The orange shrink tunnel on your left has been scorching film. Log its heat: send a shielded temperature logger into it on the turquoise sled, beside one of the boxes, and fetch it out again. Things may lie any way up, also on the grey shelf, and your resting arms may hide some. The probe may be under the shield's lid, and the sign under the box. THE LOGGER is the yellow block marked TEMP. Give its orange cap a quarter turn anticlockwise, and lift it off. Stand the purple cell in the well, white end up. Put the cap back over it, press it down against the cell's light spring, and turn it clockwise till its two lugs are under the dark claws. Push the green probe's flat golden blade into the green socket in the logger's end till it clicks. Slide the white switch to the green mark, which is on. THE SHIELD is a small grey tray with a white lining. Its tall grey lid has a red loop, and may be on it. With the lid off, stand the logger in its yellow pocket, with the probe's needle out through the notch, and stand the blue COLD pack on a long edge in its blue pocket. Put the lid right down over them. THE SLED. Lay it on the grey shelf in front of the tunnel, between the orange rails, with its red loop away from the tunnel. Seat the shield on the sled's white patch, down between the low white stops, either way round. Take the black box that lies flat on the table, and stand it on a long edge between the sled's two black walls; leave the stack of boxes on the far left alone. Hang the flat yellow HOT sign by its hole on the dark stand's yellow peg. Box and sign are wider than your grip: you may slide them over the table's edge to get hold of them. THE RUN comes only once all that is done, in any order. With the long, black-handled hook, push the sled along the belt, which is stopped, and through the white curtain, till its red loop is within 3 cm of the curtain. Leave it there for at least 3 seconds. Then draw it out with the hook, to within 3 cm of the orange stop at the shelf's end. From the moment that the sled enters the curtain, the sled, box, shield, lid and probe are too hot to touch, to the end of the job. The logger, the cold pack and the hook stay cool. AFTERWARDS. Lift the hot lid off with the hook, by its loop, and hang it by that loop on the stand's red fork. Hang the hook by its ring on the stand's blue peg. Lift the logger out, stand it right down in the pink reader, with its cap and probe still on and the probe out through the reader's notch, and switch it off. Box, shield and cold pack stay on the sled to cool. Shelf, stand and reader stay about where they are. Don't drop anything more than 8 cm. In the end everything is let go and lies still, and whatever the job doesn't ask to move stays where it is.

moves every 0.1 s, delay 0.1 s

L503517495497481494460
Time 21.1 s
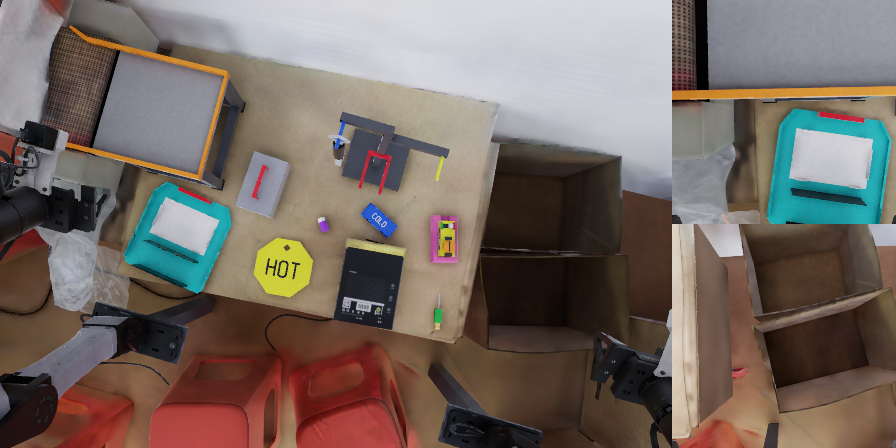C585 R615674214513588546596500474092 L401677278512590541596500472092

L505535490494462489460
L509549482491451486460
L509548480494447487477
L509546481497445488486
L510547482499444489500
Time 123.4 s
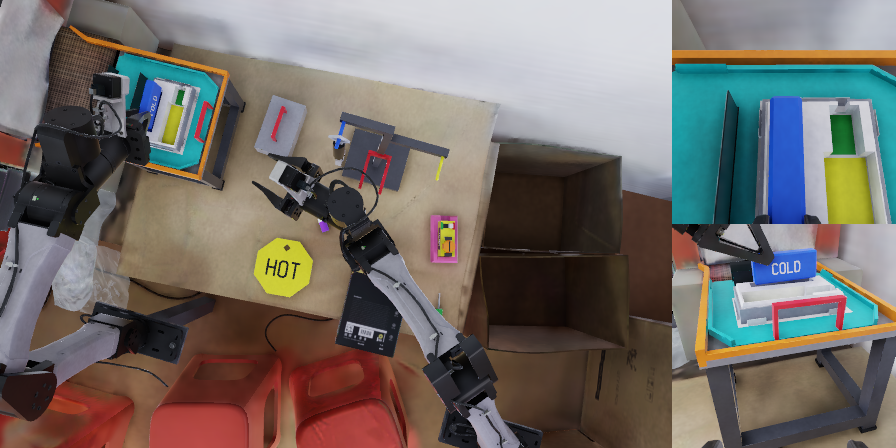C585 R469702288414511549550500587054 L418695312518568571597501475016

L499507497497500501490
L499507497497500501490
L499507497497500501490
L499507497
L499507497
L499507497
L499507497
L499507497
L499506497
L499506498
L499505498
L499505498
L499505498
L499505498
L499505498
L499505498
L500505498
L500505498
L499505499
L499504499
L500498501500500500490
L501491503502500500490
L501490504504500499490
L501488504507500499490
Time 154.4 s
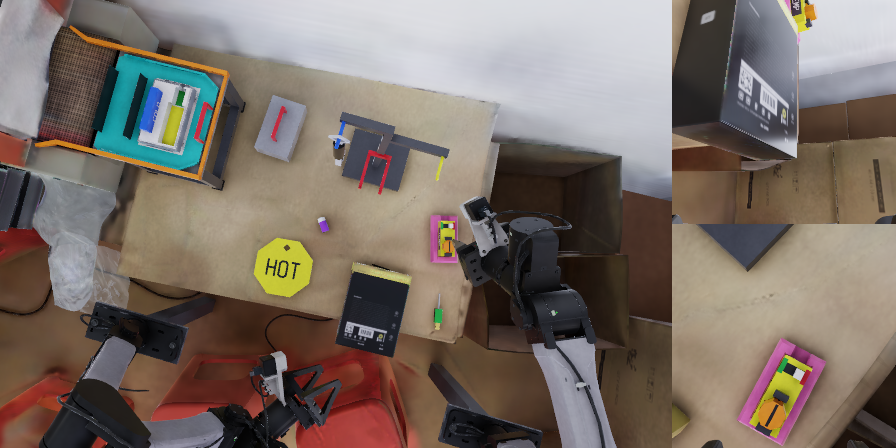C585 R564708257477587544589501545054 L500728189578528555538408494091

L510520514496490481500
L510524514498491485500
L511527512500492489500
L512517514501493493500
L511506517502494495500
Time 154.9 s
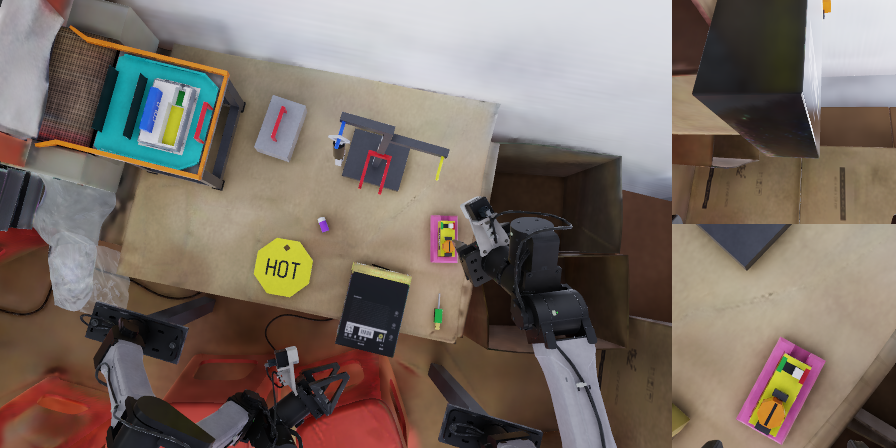C585 R564708257477587544589501545054 L506741188581518556520402503091

L508499522503493498500
L507502523504493500500
L503507519505495503500
L499510514506496505500
L497509510506497505500
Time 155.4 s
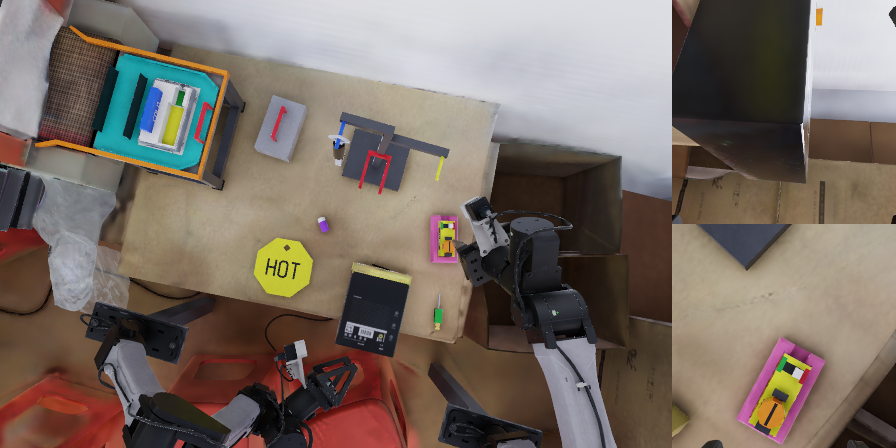C585 R564708257477587544589501545054 L510739192579514559512401507091

L496509509506497505500
L496510509505497505500
L496510509505497506500
L496509509505497505500
L497506508504497504500
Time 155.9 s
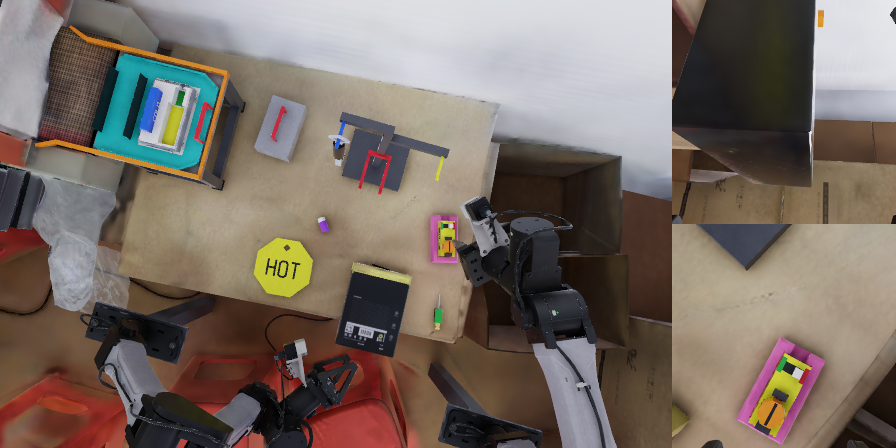C585 R564708257477587544589501545054 L510740193579514560514401505091

L497505506503498503500
L497502503502498502500
L497500502
L498501502
hold
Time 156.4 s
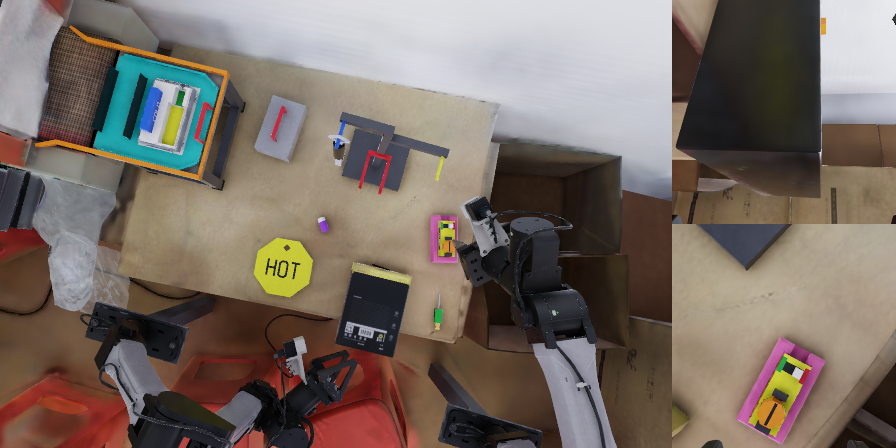C585 R564708257477587544589501545054 L510742194578514561516401503091

hold
hold
hold
hold
hold
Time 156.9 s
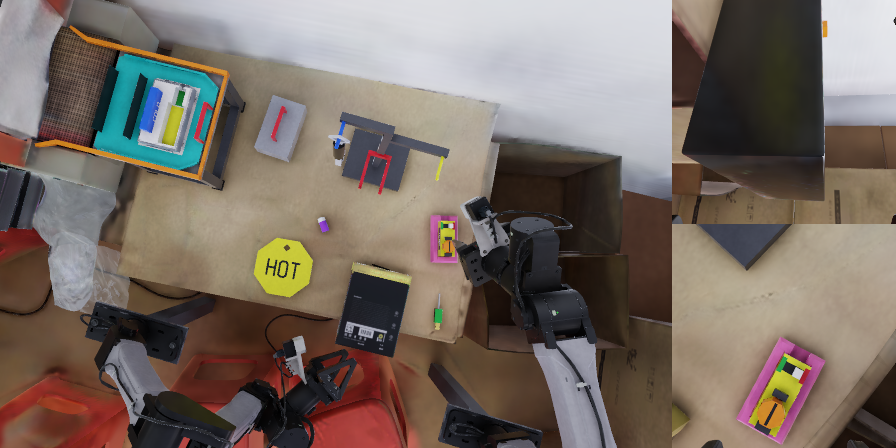C585 R564708257477587544589501545054 L509742195577514562517401502091

hold
L506499505499498498500
L511499511499496497500
L517499517498494496500
L517501520498494497500
L512502514499496498500
L509503511499497498500
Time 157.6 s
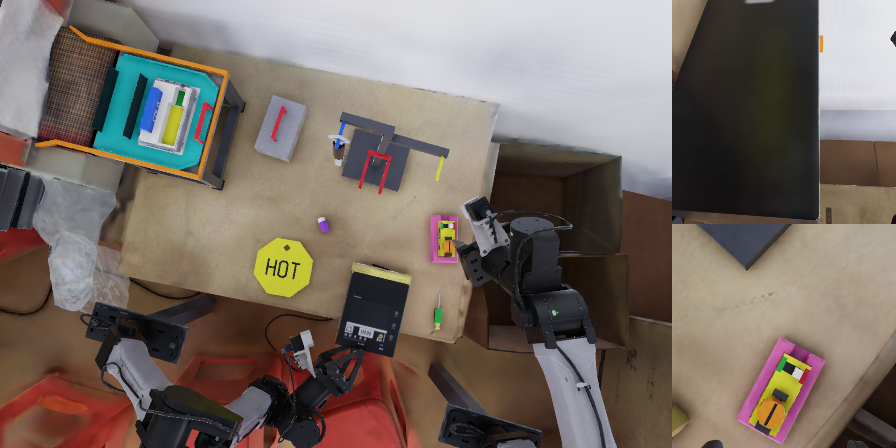C585 R564708257477587544589501545054 L514741200574513566513401505091

L508504508499498499500
L509503508499497498500
L509501508499497498500
L507502507
L505503506499498499500
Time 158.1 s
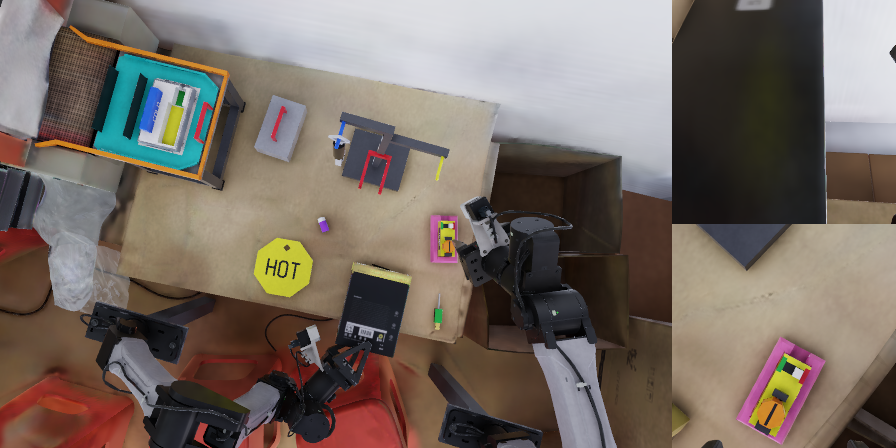C585 R564708257477587544589501545054 L518741203571512569510401506091

L505504507
L507503507499498499500
L505504506
L504503503
L501504501
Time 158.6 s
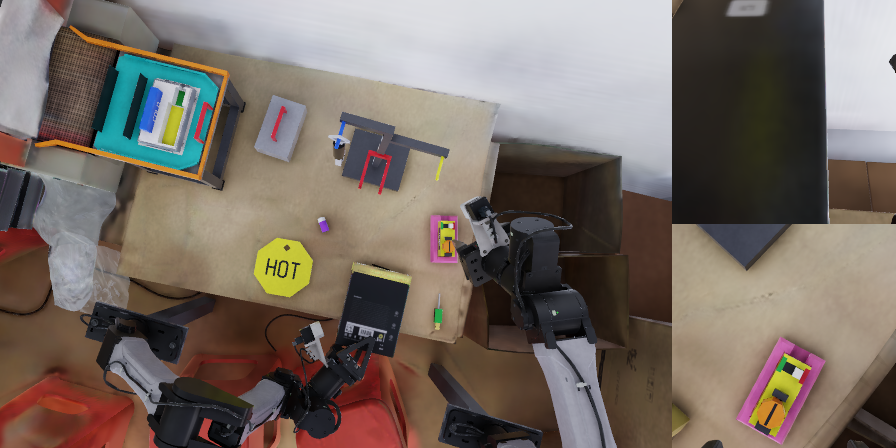C585 R564708257477587544589501545054 L520741206570511571509401507091

L501504500
L501504500
L501504500
L501503500
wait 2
L501499500500500499460
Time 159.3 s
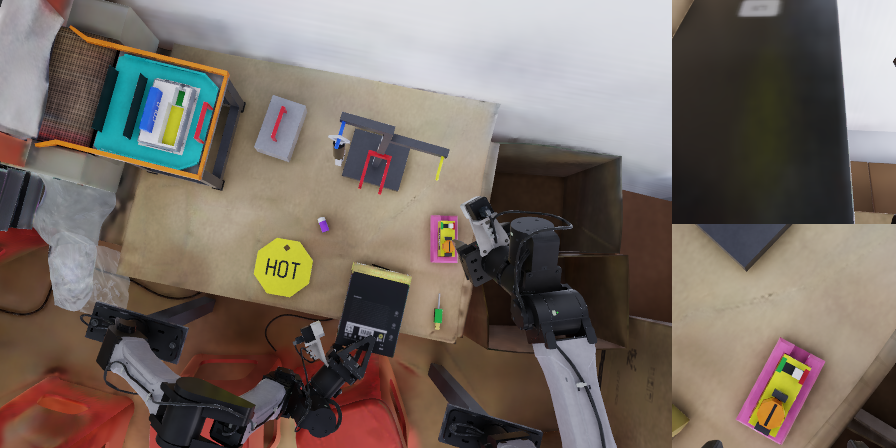C585 R564708257477587544589501545054 L520742206570511571510401507091

L500500500500500499460
L500500500500500499460
L501497500500500499460
L499499500500500500460
L499499501500500500460
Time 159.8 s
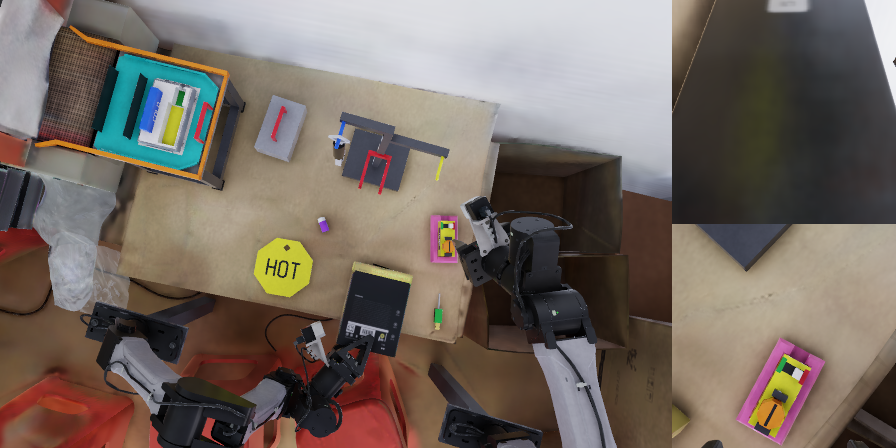C585 R564708257477587544589501545054 L520742206570511571509401507048

L499499501500500500460
L499499500500500500460
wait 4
L499487501501500502490
L498474501502500504490
L497461501503500507490
L498449501504500507490
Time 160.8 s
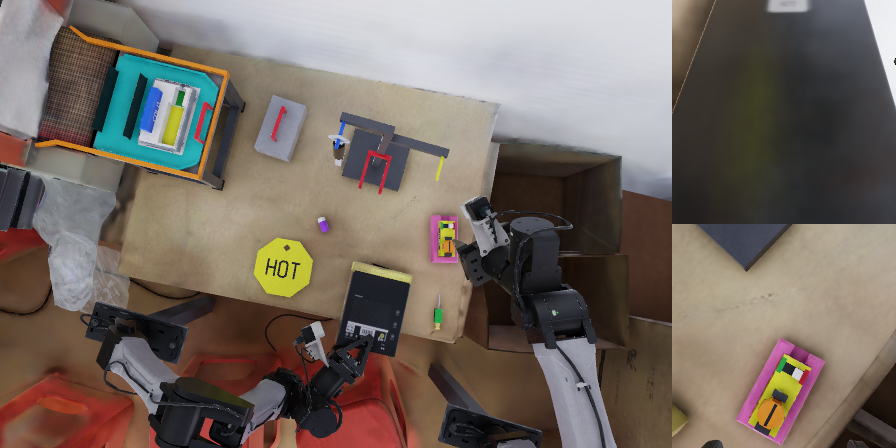C585 R564708257477587544589501545054 L519741206569513571512401506048

R482490512513498505500 L481444516508499512490
R463479525526496511500 L461447531512498520490
R450475526532494514500 L446452544515498527490
R439470524534492517500 L444453547515498530490
R433466523534489519500 L446452543513500530490
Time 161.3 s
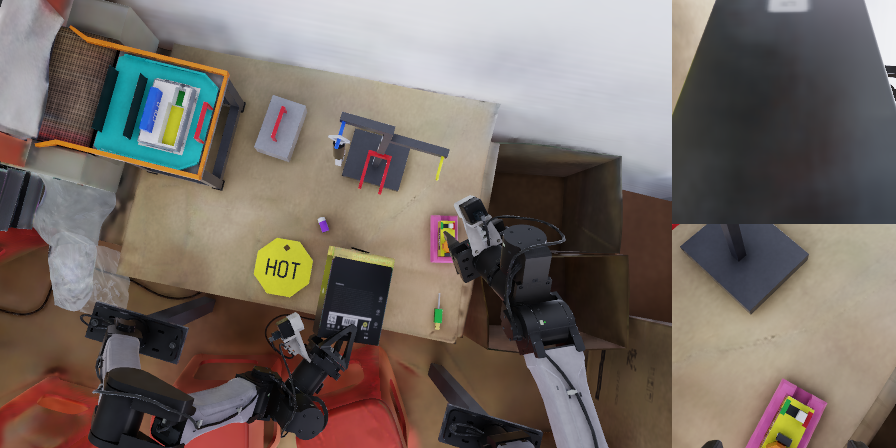C585 R557706262472576559589497546054 L507724216563518576532405496048

R431464521534488521500 L446454540512501531490
R425463520533486522500 L445456539511502532490
R419463518532484523500 L444459539511503533490
R413468519528481523500 L444461539509504533490
R411480519523480521500 L444462538508505533490
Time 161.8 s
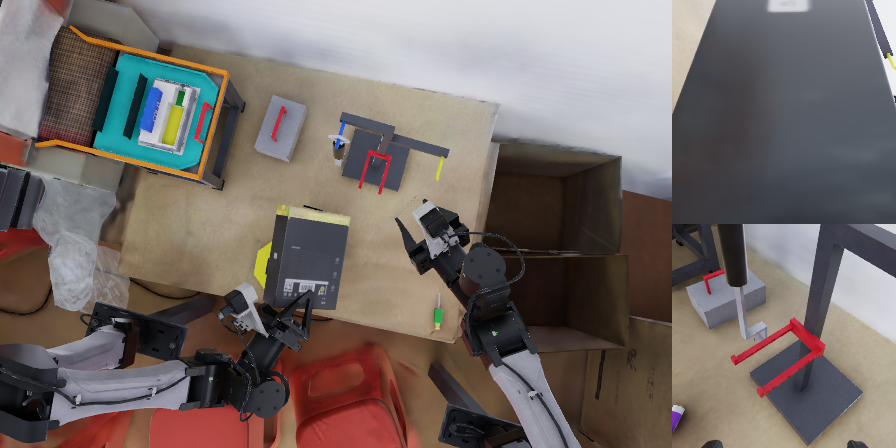C585 R533695269450541576582495557054 L486703235553526581559420487048

R412490518517480517500 L445462537507506533490
R413484517515480516500 L447458536506507531490
R418477516512480514500 L451452536505509528490
R423481513508481511500 L452448535504510525490
R425490511504481508500 L452450535504512523490
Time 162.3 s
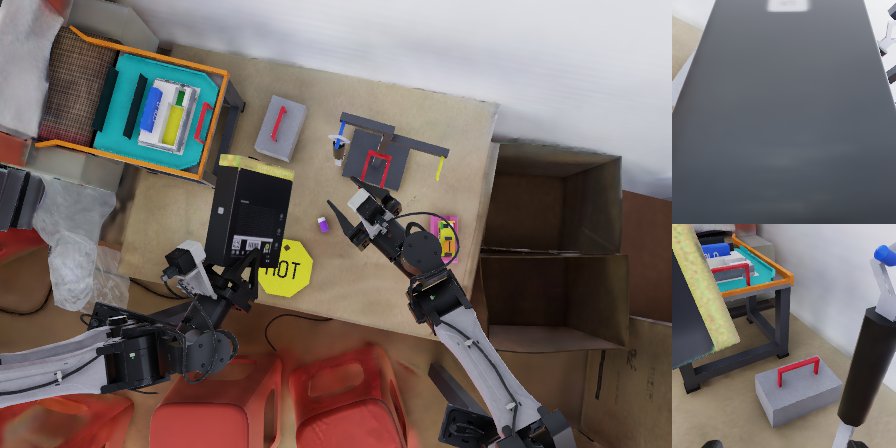C585 R502693278430518569569497572054 L463688254541538583583446484048

R425499510500480505500 L454451535503513522490
R428508508496481502500 L454454536504514520490
R433516505492482499500 L456454537505515518490
R442517503492485499500 L457456538508517516490
R449516503493487499500 L459455540510518514490
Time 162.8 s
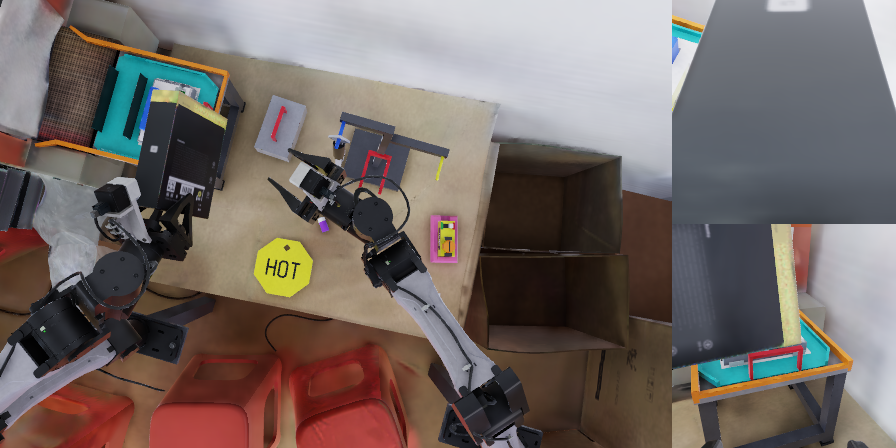C585 R478683287417506556556495583054 L437676275527549583595472486048

R464522499493490498500 L460461545512518514490
R476528495492492497500 L462468549513518514490
R485532492491494496500 L463481549513517514490
R486530492493495496500 L465485550515517513490
R486527492494495497500 L471485547517515509490
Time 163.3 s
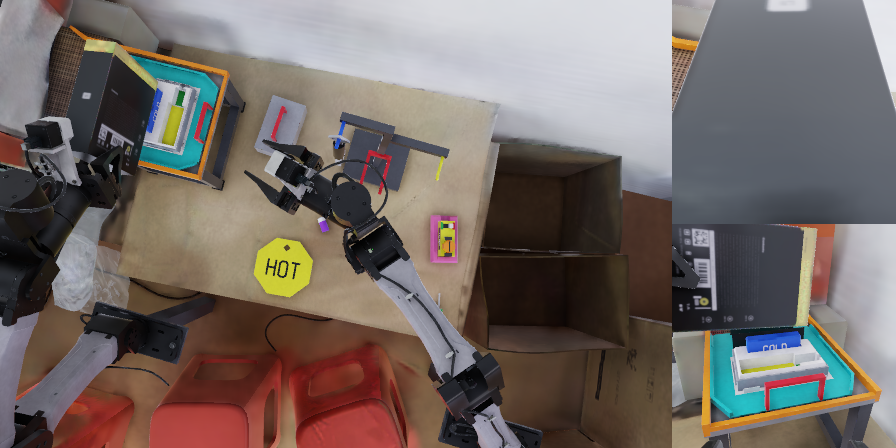C585 R470681289414506551551496586054 L409678294516559579599492486048

R487526493494495497500 L473487546518512507490
R488523493495495498500 L490484533518511504490
R491516494496497499500 L504484522517511502490
R496506496 L509487513514508501490
R499498499 L508490510512506500490
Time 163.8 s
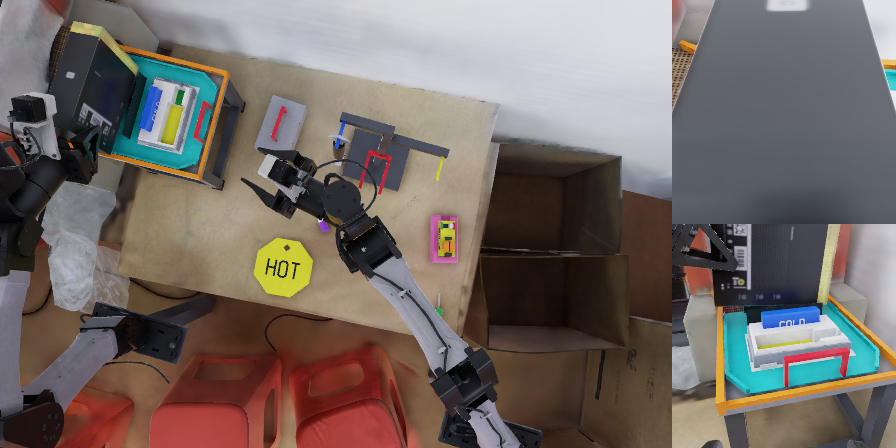C585 R467688287412511547547500588054 L398686304517559579598500480048

R501497500 L508484510513506499490
R502497501 L508477511514506499490
R502497501 L508473511514505499490
R501498501 L508472510513505499490
R502498501 L508472510513505499490
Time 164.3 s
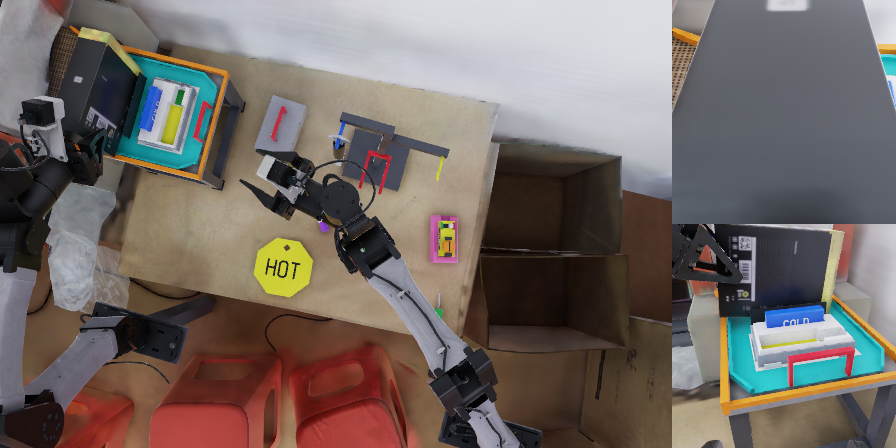C585 R466688287412511546547501588054 L398689304517559579598500479048

R502498501 L508472510513505499490
R501498501 L508473510513505499490
R501498501 L506475508512504499490
R501498501 L505479506510503499490
R501498501 L504483504508502499490
R501498501 L503487502505502499490
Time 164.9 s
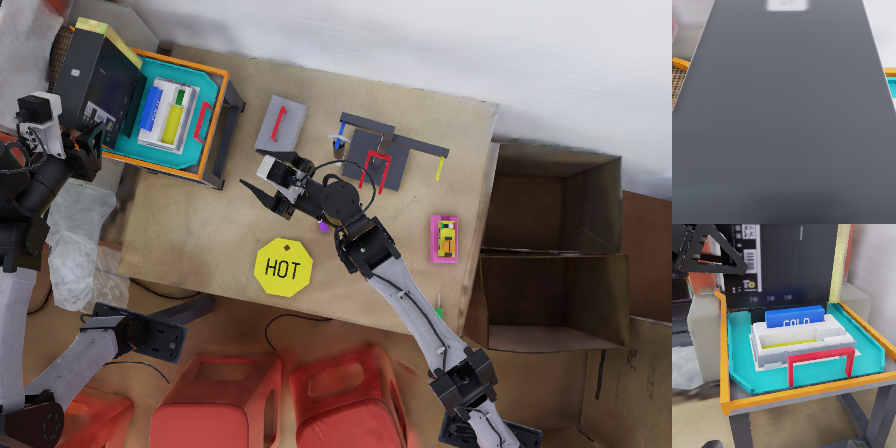C585 R466688287412511546547501588054 L399685307520553582597501476048

R501498501 L501492500
R501498501 L499498499
L498500499
L498501499
L498501500
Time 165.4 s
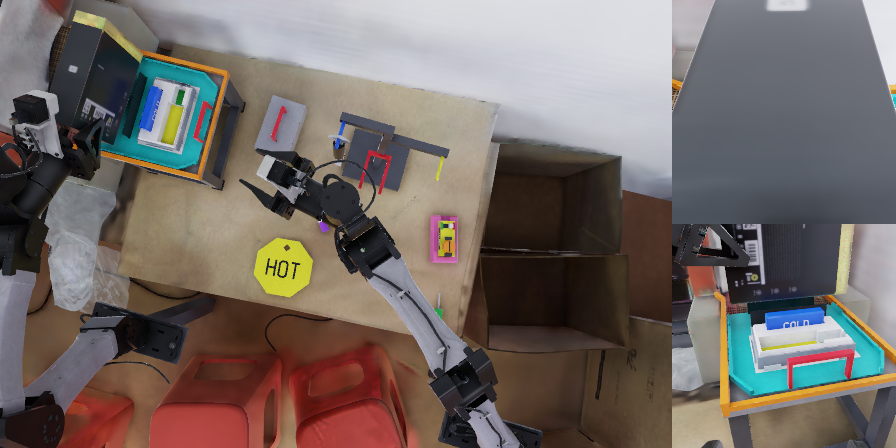C585 R466688287412510547547500588054 L400683307522549584596501474048

L498501500
L498500499
L498500499
L498500500
L498500500
hold
L498503499500497501490
L498506498500495502490
L498507498501495502490
L498507498500496501490
L500509499
L502508501
L502508501
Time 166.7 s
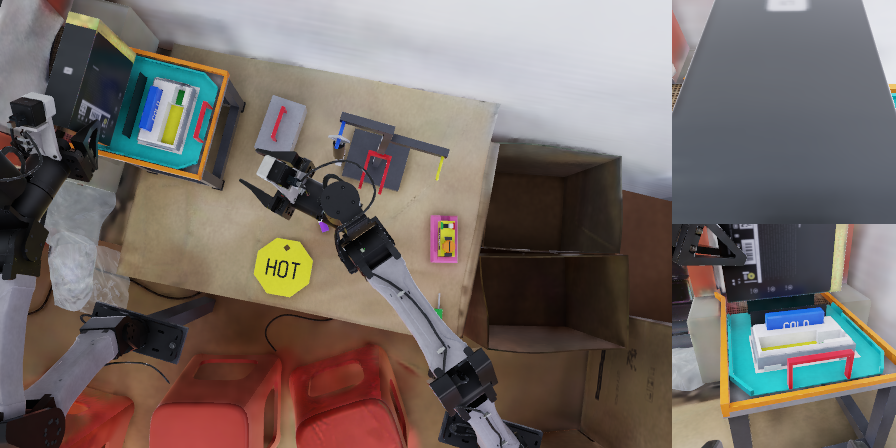C585 R466688287412510547547500588054 L398682306519549585597503477048

L502507501
L502506501
L501502502
L500499502
L500498502
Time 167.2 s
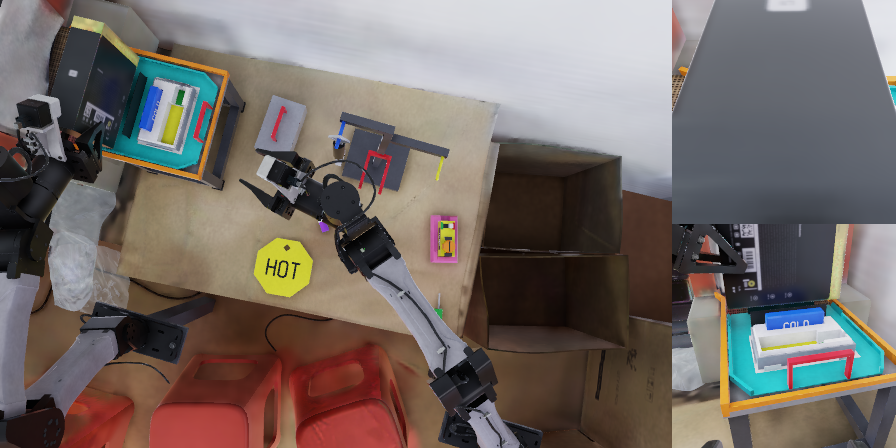C585 R466688287412510547547500588054 L399685306518550585597503478048

hold
hold
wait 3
L501503500
L501506500498500500490
L501506502499500500490
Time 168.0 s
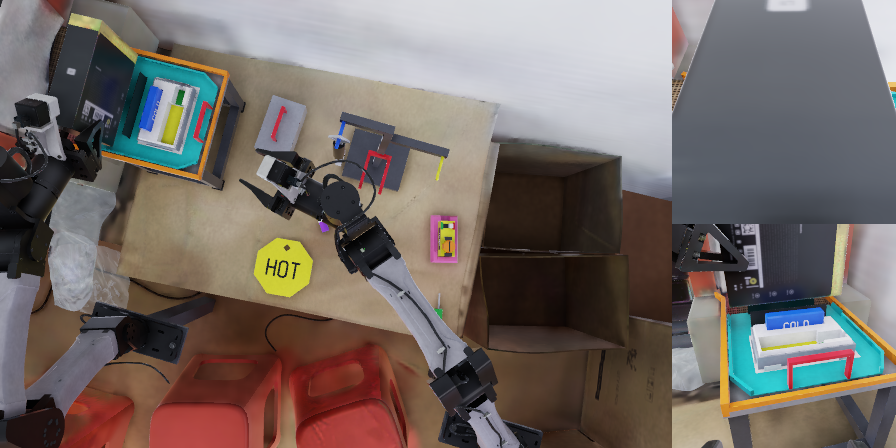C585 R466688287412510547547500588054 L399684306518549585598503478048

L500505503
L500510503
L500515503500500500490
L499518502
L499516502
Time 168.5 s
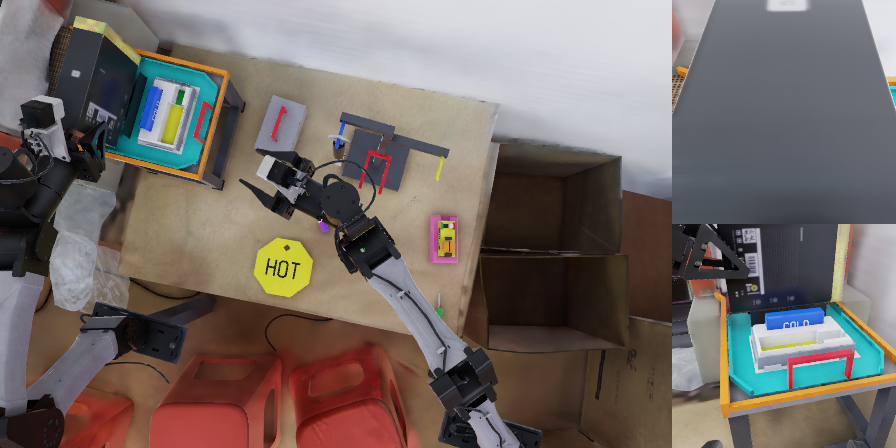C585 R466688287412510547547500588054 L399688306518550585597503478048

L499511502
L499506503
L499506502500500499490
L499507502
L499508501499500499490
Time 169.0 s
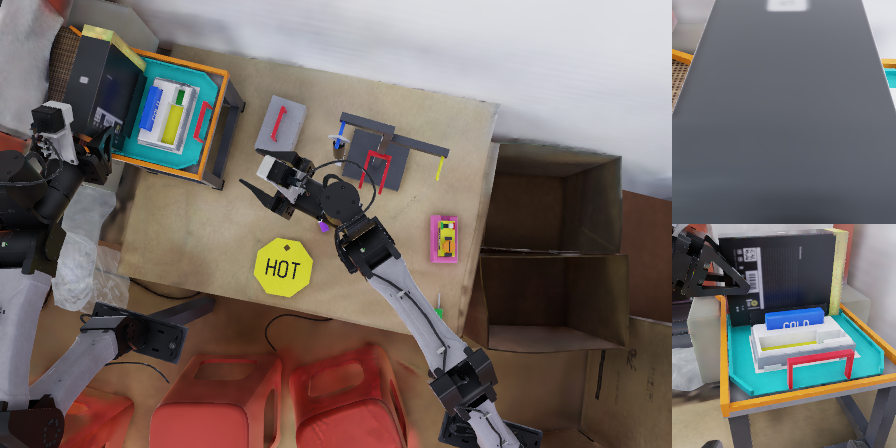C585 R466688287412510547547500588054 L399692306518550585597502478048

L499509501
L499506501
L499504501
L499504501
L499504501
